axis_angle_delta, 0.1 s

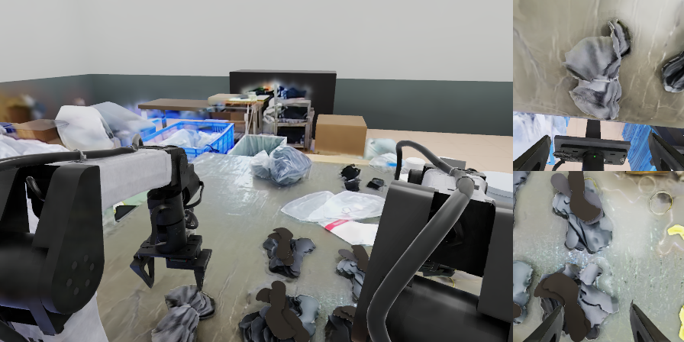R 354 -257 171, 46 0 -89, 1 -100 0, 59. L 242 177 144, -1 -1 -100, 14 -99 1, 91. Camera -170 -83 560, 90 22 -37, 23 -97 0

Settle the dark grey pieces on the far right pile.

right position: 0.0 0.0 0.0; rotation: -0.77 0.51 -0.39 0.1; gripper: 6.0
left position: 0.0 0.2 0.1; rotation: 0.91 -0.40 -0.10 0.8; gripper: 9.2
